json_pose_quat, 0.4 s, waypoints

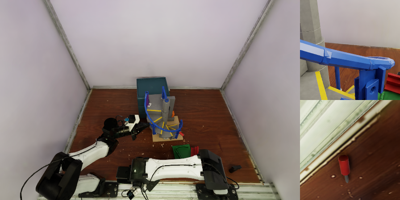R 49 37 94, 19 -15 -97, 72 69 3, 38. L 262 56 224, 27 -96 0, -96 -27 -2, 0. Camera -110 35 874, 64 1 -77, 2 -100 0
{"right": {"position": [0.049, 0.037, 0.094], "rotation": [0.119, 0.391, 0.912, -0.033], "gripper": 0.038}, "left": {"position": [0.262, 0.056, 0.224], "rotation": [0.420, 0.560, -0.433, 0.569], "gripper": 0.000}}

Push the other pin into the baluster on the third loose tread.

{"right": {"position": [0.049, 0.031, 0.094], "rotation": [0.121, 0.389, 0.912, -0.051]}}
